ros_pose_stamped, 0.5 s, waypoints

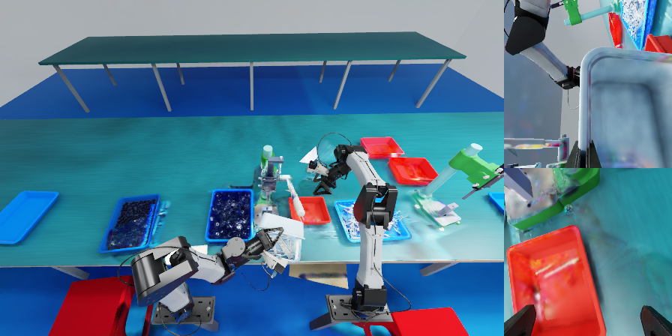R 458 -236 126, -1 59 -81, 95 -25 -19, 92. L 207 -37 199, 51 -86 7, 26 8 -96, 6. Camera -107 59 876, 68 0 -74, -1 -100 -1
right_pose: {position: {x: 0.4580, y: -0.2365, z: 0.1261}, orientation: {x: -0.771, y: -0.557, z: -0.177, w: 0.252}}
right_gripper: {position: 0.0916}
left_pose: {position: {x: 0.2072, y: -0.0372, z: 0.1994}, orientation: {x: -0.091, y: 0.677, z: -0.673, w: 0.282}}
left_gripper: {position: 0.0060}

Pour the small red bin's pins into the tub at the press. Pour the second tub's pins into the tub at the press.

right_pose: {position: {x: 0.4579, y: -0.2365, z: 0.1259}, orientation: {x: -0.771, y: -0.557, z: -0.177, w: 0.252}}
right_gripper: {position: 0.0918}
left_pose: {position: {x: 0.2243, y: 0.0178, z: 0.2135}, orientation: {x: -0.198, y: 0.658, z: -0.686, w: 0.239}}
left_gripper: {position: 0.0000}
